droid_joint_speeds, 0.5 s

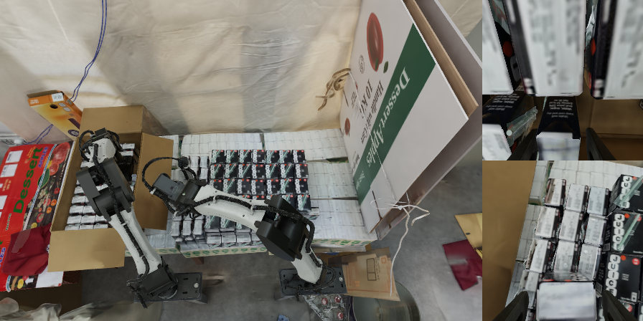R joints 63 117 96 -46 28 47, 289 156 126, 58 8 -81, 17 -99 2, 67. L joints 26 137 105 -60 0 -65, 403 426 -9, -2 -1 -100, 100 2 -2, 44. Camera -81 3 967, 49 -2 -87, -4 -100 0

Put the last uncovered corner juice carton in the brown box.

[0.08, -0.36, -0.16, -0.26, 0.04, 0.14, 0.28, 0.00, -0.15, -0.04, -0.10, 0.00, 0.00, 0.55]
